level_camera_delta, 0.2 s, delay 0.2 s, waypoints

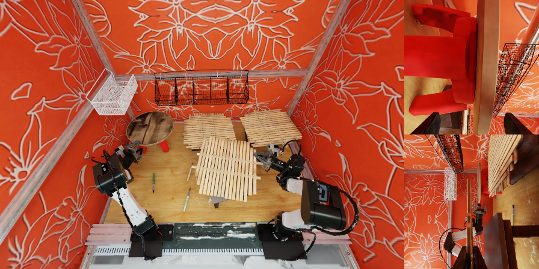R 251 709 471, -85 0 53, 0 100 0, 6. L -402 773 593, 34 2 94, -1 -100 2, 67. Camera 909, -2 75 66, 100 3 0

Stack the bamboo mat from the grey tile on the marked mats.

R570503529499553500494 L505494457503500503499
